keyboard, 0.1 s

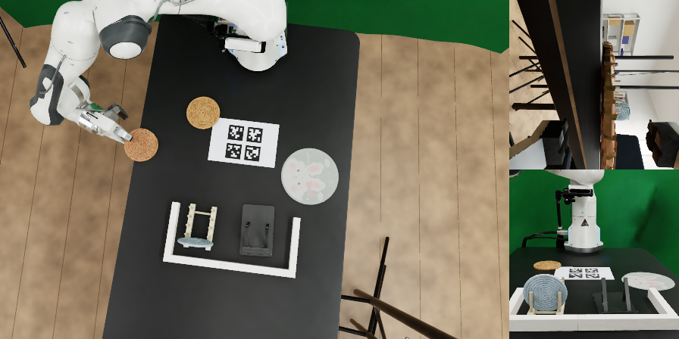R -391 1239 306, 87 2 -49, 2 -100 -2, 50. Camera 1242, 0 99 17, 100 0 0

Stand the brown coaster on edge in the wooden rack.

-
